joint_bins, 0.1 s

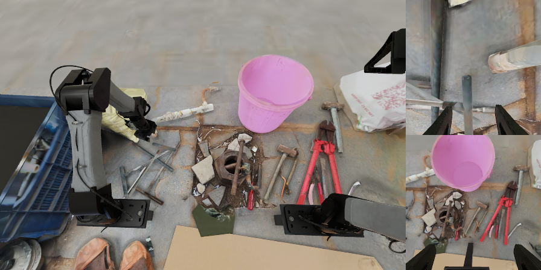R joints -14 76 99 -85 -6 -11, 269 -354 628, 48 0 -88, -1 -100 -1, 92. L joints 4 150 78 -17 1 -65, 378 337 104, 0 -1 -100, 94 -34 0, 52. Camera -13 10 863, 47 5 -88, 3 -100 -4

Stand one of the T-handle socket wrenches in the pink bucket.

128 128 128 128 128 128 255 128 135 130 132 128 127 143
